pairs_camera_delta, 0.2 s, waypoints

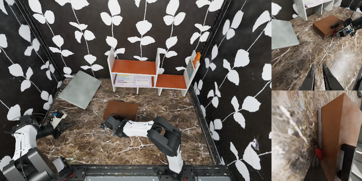R -116 238 910, -17 9 98, 15 -98 12, 0. L -391 199 786, 57 -6 82, 71 53 -46, 21. Camera 882, 2 -65 -76

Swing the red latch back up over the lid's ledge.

R: position x=-4 y=+1 z=-6 rotation rx=-0.2 ry=-1.0 rz=-0.1 | L: position x=+0 y=+0 z=+0 rotation rx=+0.2 ry=+0.0 rz=+0.6 grip=-1
